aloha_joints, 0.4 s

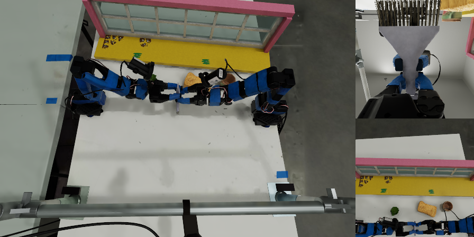R joints 3 1 47 -37 91, -7 -7 115, 0 98 -20, 100 -1 -2, 19. L joints 0 9 44 -54 93, 5 3 139, -1 -100 3, 100 -1 -1, 19. Camera -279 -3 668, 33 0 -94, 6 -100 2
[-0.002, 0.164, 0.766, -0.943, 1.621, 0.17, 0.060, 0.018, 0.827, -0.640, 1.594, 0.17]

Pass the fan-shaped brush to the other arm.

[-0.002, 0.170, 0.766, -0.939, 1.621, 0.00, 0.060, 0.013, 0.827, -0.641, 1.594, 0.37]
